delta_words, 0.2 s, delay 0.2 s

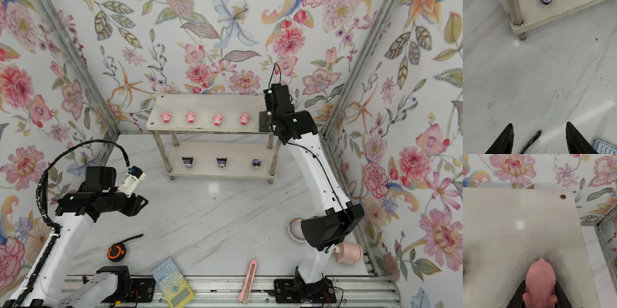R 141 514 584, 5 61 79, 100 -3 -4, 26. L -323 699 375, 25 83 50, 90 -1 -43, 55. Camera 876, 0 77 64, 100 0 0

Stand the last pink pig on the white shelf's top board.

R left 7 up 3 away 6 tipaway 2 ccw 1 tipleft 1 close 4 L right 0
